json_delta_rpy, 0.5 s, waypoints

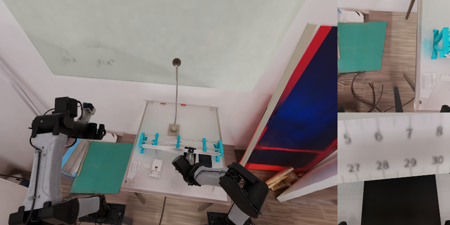R 281 -114 14, 64 -8 -76, -13 -99 0, 95. L 273 354 313, 45 -2 -89, 0 -100 2, 95. Camera -64 -4 883, 65 3 -76, 7 -100 2

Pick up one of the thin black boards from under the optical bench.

{"right": {"position": {"x": 0.7, "y": -3.0, "z": -4.9}, "rotation": {"roll": -0.8, "pitch": 1.5, "yaw": -0.1}, "grip": 0.68}}
